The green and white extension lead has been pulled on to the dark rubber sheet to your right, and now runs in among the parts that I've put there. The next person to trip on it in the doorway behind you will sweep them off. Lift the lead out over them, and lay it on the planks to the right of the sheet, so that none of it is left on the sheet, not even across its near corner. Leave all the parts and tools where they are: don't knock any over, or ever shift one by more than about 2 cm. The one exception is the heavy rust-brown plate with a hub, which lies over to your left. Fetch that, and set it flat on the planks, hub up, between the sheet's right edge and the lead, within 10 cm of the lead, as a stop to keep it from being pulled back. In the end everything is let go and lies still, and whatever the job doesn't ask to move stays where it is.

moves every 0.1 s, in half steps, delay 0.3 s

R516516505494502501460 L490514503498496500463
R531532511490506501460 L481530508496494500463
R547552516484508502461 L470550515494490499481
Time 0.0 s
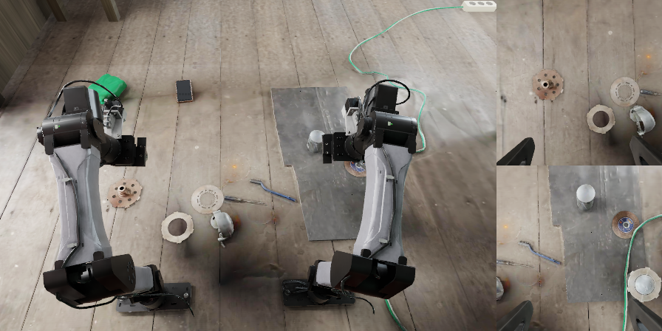C556 R563652361498588547600501502092 L426652357501589545600498503092

R556562521480508502481 L460556522496486500500
R556558525484506502490 L457556526498484502500
R556556527484504502500 L453556530498484502500
R558558527484504502500 L453556532498484502500
R558556527484504502500 L451556532500484502500
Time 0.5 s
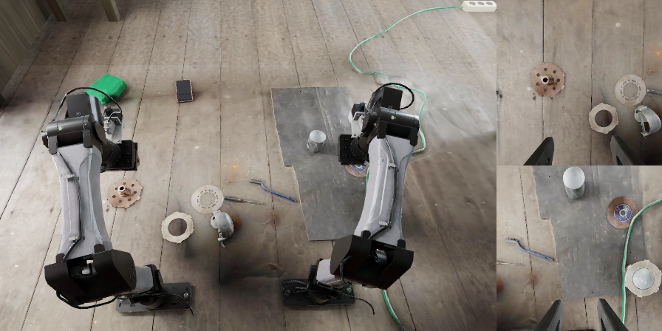C556 R570661363499593537600503495035 L423660357500592540600496507055

R558558525484504502500 L451560530498482502500
R560558526486506501500 L451562528498482502500
R560554524486506499500 L453560528500482502500
R562556524486506499500 L453562528498482502500
R562558524484506499500 L453562528498482502500
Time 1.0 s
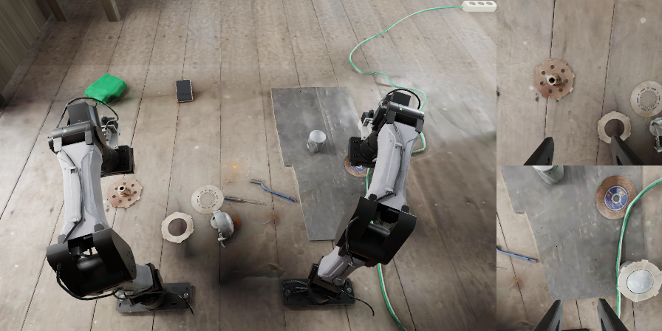C556 R581674367498597523599505489035 L416673361498594535599497515055

R564556524484506499500 L453562528498482502500
R564554524484508499500 L456568524498480502500
R562556522482508498500 L458568522496480502500
R558558520482508498500 L460566520496480502500
R553558515482508498500 L460564518496480504500
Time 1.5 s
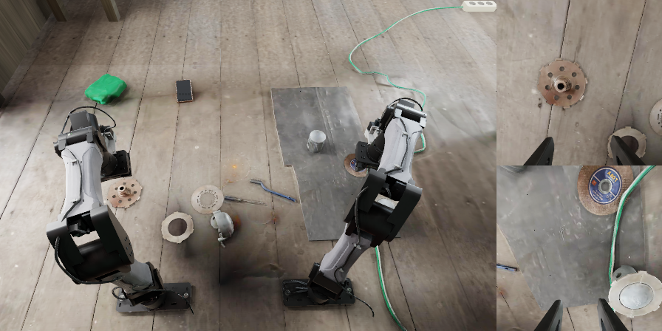C556 R592689371495599509598506482035 L408687365495595530597497525055

R545552510482508498500 L464558515498480504500
R541544508484508499500 L469550513498482504500
R536534505486508499500 L473542512498484502500
R530528501488508499500 L477534508498486502500
R524522498488508499500 L480530504498488502500
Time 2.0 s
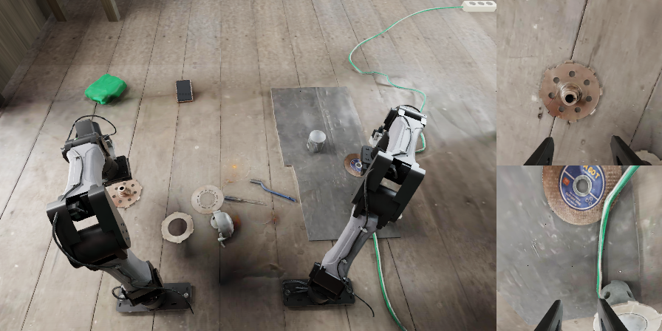C556 R601702375495600499597504478035 L403699367492596525594499534055

R518518496490510499500 L484528501498490502500
R516516496490508501500 L486526501498490500500
R515516493490508501500 L486524499496490500500
R517516494490508501500 L486524499496490500500
R515518491488508501500 L486524499496492502500
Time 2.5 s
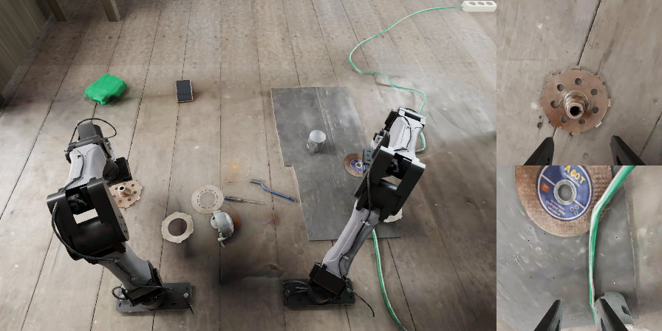C556 R604707376496600494597503476035 L401704369490597524592500538055

R513514491490508501500 L488520497498492502500
R509508489490508501500 L490516497498494502500
R507502489492506501500 L492514495498494500500
R507500489492506501500 L492510495498494500500
R505500486492506501500 L492512495496494500500
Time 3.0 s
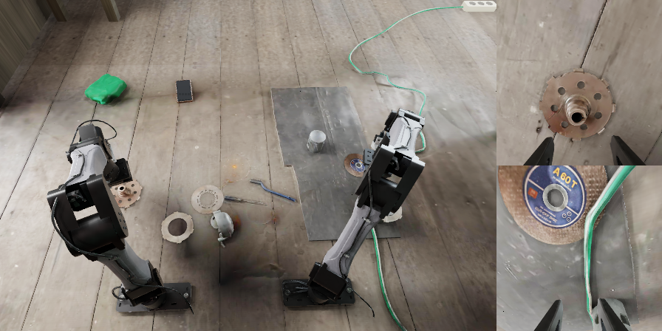C556 R606710377495600492597502474035 L400706369490597523592500540055

R503502486492506501500 L492512495496494500500
R501502484492504503500 L494510495
R497500486492502503500 L496504498
R497500488494502503500
R495500491
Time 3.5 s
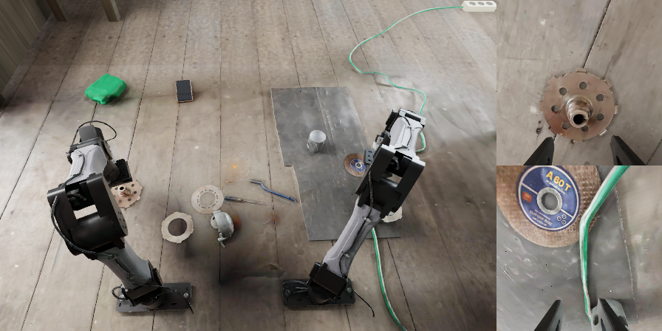C556 R607710378496600492596501473035 L399707369490597522591500542055

R496500496
hold
hold
hold
hold
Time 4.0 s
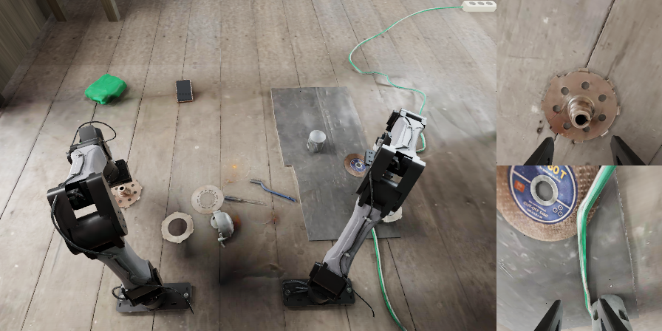C556 R606710376495599489596502471035 L399708369489597522590501543055

R502522500502498500500 L500518500
R502538500502496500500 L498532502
R504552500502494500500 L498542502
R506546505502494498500 L498532504
R507542511506492497500 L497522506
R507538511506490497500 L495516508
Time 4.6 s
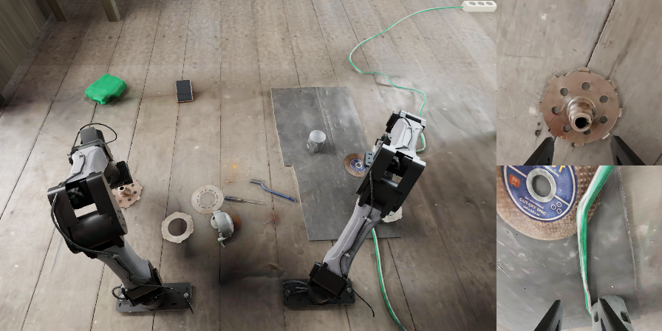C556 R606713374493599487596503471035 L399712368490597520590501543055

R507536509506490497500 L497518508
R509532511506490497500 L497520506
R507532509504490496500 L500518504
R507534507504490496500 L500516504
R506534505504492498500 L500514504
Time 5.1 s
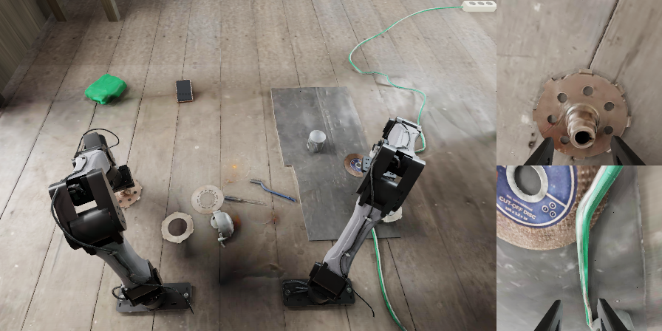C556 R606718374494599487596502472035 L398716369489597521590501543055

R505530507504492498500 L500512504
R505524507504492498500 L500508502
R505520507504492498500 L500504502
R504516504504492498500
R504516504504494498500
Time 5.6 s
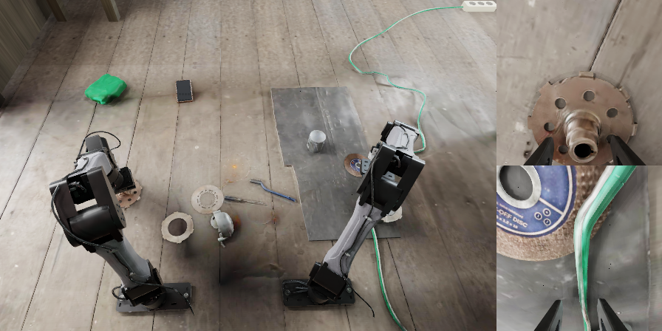C556 R607721375494599487596502473035 L398719369489597521590501543055

R502516504502494498500
R502514504502494498500
R502510504502494498500
R502508504
R502504502
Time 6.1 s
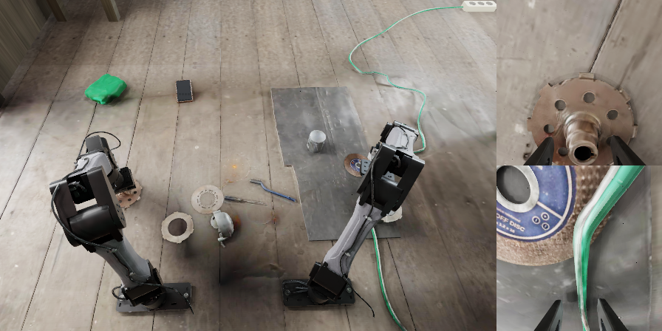C556 R607722375495599488597502474035 L398719369489597522590501543055

hold
hold
hold
hold
hold
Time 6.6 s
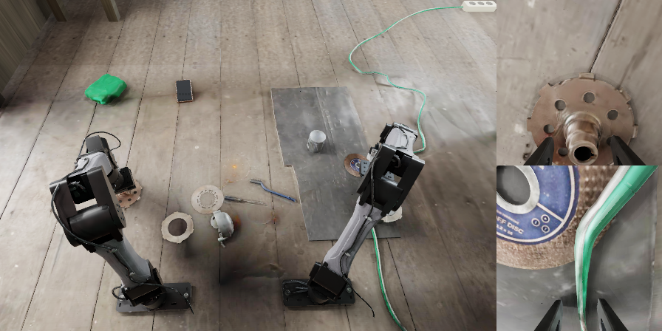C556 R607723375495599488597502476035 L398719369489597522590501543055

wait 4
R500502502502500500465 L500500500500502500460
R500502500500500500465 L500500500500500500460
R492502501502500504486 L500500500500500500464
R490502503502500504493 L500500500500500500471
R490502503502500504493 L500500500500500500471
R490502501502500504493 L500500500500500500471
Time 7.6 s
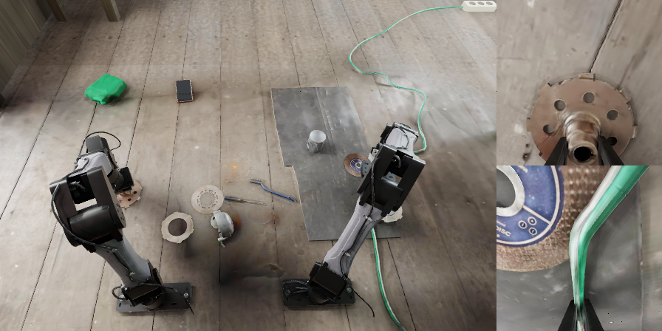C556 R609723375498599488597499476007 L398719369489597522590500543030

R482484502502504504493 L500482500
R472466503502508504493 L500464500
R460456502502520504493 L504434500
R447446503502530504493 L508404505
R447446503502528504493 L505404509
R440436500502534504493 L519402516508506503490
R436426494502542504493 L535404515508512503490
R441416490500542504493 L552412519508518503490
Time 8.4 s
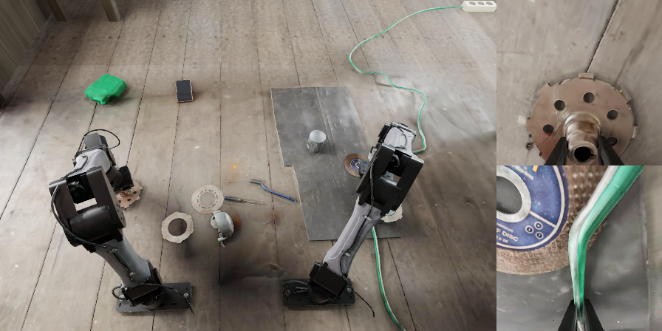C556 R606723376497599488595499470007 L398715369491598519590500543030

R447416489500538504493 L558420525510520505490
R457420488499532506493 L554430523510520505490
R463424487500526504493 L542436520510516503490
R469426489500520504493 L528436519512512503490
R471422491500516504493 L522436518514510505490
